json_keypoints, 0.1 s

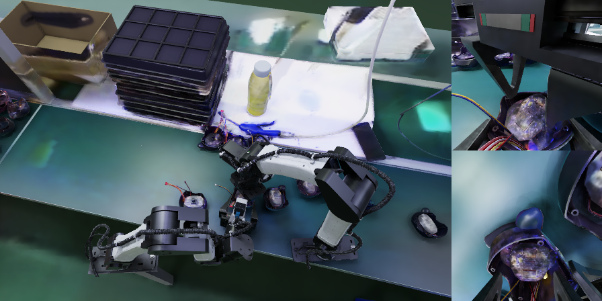R 185 -77 51, -4 8 -100, -84 -54 -1, 52. L 158 -67 40, 94 -30 -13, -31 -95 -1, 76. Camera -153 -4 925, 50 -2 -86, -4 -100 -1
{"right": {"points": [189.4, -86.3, 171.0, 215.0, -57.0, 51.9, 154.4, -96.1, 51.1]}, "left": {"points": [44.5, -30.4, 56.0, 142.9, -112.7, 39.4, 172.5, -21.0, 40.3]}}

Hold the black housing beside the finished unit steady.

{"right": {"points": [191.0, -85.0, 160.2, 212.3, -59.5, 40.2, 156.4, -95.4, 41.1]}, "left": {"points": [43.6, -29.4, 54.4, 142.7, -109.1, 36.9, 170.8, -22.7, 38.8]}}
